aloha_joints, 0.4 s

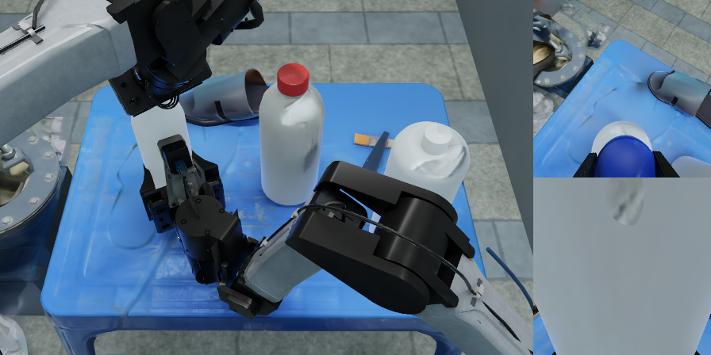R joints 63 142 73 66 38 2, 355 158 85, 91 42 -3, 42 -91 -1, 64. L joints -39 100 99 -72 -39 -67, 357 158 253, 58 34 -74, 55 -83 4, 41. Camera -123 4 722, 58 2 -81, 1 -100 -1
[-0.684, 1.746, 1.728, -1.251, -0.682, -1.178, 0.44, 1.099, 2.470, 1.278, 1.158, 0.669, 0.029, 0.69]

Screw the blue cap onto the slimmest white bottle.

[-0.610, 1.547, 1.464, -0.959, -0.476, -0.656, 0.42, 1.100, 2.473, 1.272, 1.164, 0.672, 0.030, 0.26]
